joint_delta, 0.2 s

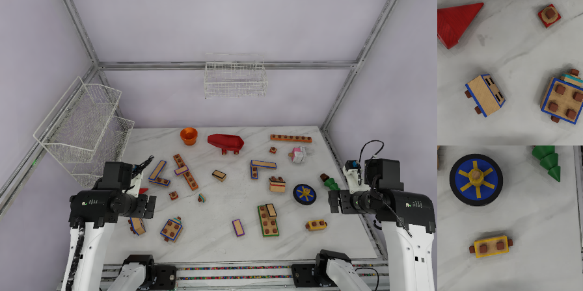R joints -11 49 73 -84 4 -11, 162 -346 266, 46 -16 -88, -5 -99 15, 94. L joints -1 51 70 -85 -5 4, 166 316 244, 40 8 -91, -7 -99 -11, 94. Camera -127 62 878, 65 -1 -76, -2 -100 0

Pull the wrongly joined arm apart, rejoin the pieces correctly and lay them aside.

R494501499499497491500
